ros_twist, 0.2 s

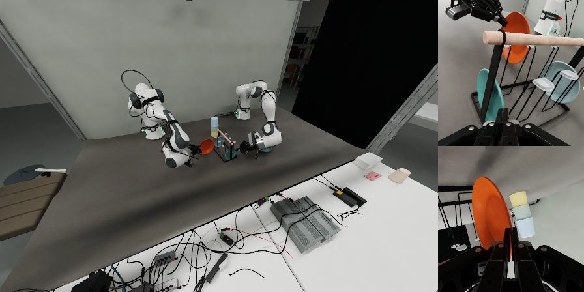R 491 -191 134, -67 65 -36, -74 -63 26, 5. L 598 97 90, -49 -74 -47, -87 40 28, 4. Camera 1357 -377 828, -73 30 -62, 39 92 0

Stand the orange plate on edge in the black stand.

right_twist: {linear: {x: 0.000, y: 0.001, z: -0.002}, angular: {x: 0.00, y: 0.00, z: 0.00}}
right_gripper: {position: 0.000}
left_twist: {linear: {x: -0.004, y: 0.003, z: 0.008}, angular: {x: 0.02, y: 0.00, z: 0.00}}
left_gripper: {position: 0.000}
